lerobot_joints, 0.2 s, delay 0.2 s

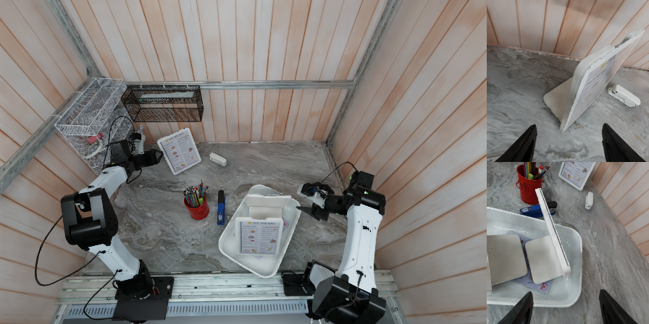R joints -27 62 65 -78 -53 -94, 225 -269 253, 50 64 -58, 87 -40 29, 66. L joints 13 104 75 -8 26 -5, 512 345 174, 79 -27 -54, -10 -94 32, 65. Camera -119 -61 883, 63 0 -77, -2 -100 -1
{"right_j1.pos": -27.3, "right_j2.pos": 62.0, "right_j3.pos": 64.5, "right_j4.pos": -78.0, "right_j5.pos": -52.7, "right_j6.pos": -93.6, "right_grip.pos": 70, "left_j1.pos": 12.9, "left_j2.pos": 104.1, "left_j3.pos": 74.9, "left_j4.pos": -7.6, "left_j5.pos": 26.4, "left_j6.pos": -4.9, "left_grip.pos": 69}

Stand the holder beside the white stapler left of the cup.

{"right_j1.pos": -27.3, "right_j2.pos": 62.0, "right_j3.pos": 64.5, "right_j4.pos": -78.0, "right_j5.pos": -52.7, "right_j6.pos": -93.6, "right_grip.pos": 70, "left_j1.pos": 13.6, "left_j2.pos": 102.5, "left_j3.pos": 73.9, "left_j4.pos": -4.2, "left_j5.pos": 28.0, "left_j6.pos": -2.3, "left_grip.pos": 70}
